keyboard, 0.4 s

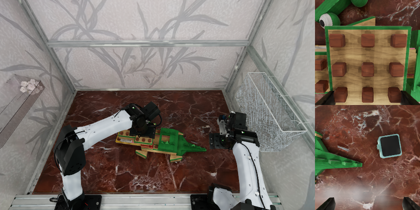R 288 704 361, 1 91 42, 100 0 -1, 79. L -71 736 424, 5 97 25, 99 -2 -13, 77. Camera 876, 0 77 64, 100 1 0

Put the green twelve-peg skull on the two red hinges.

R> x1 L> f1 w1 x41
